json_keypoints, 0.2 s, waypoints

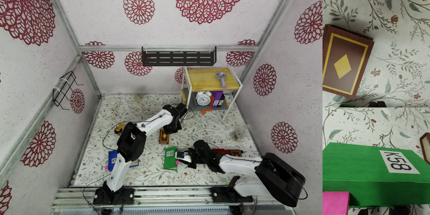R 182 -53 46, 25 71 -66, 97 -13 22, 25. L 332 -11 92, 13 -7 -99, 24 -97 10, 0. Camera -122 64 880, 64 -1 -77, -2 -100 0
{"right": {"points": [152.9, -138.8, 125.2, 160.9, -50.4, 41.4, 204.0, -56.4, 51.2]}, "left": {"points": [316.2, -2.6, 211.0, 334.5, -20.7, 93.4, 329.7, -1.4, 91.4]}}

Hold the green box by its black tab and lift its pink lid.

{"right": {"points": [162.2, -85.7, 152.8, 170.9, -10.3, 57.3, 213.4, -16.6, 66.4]}, "left": {"points": [316.3, -2.7, 211.8, 334.7, -20.9, 94.2, 329.9, -1.6, 92.2]}}
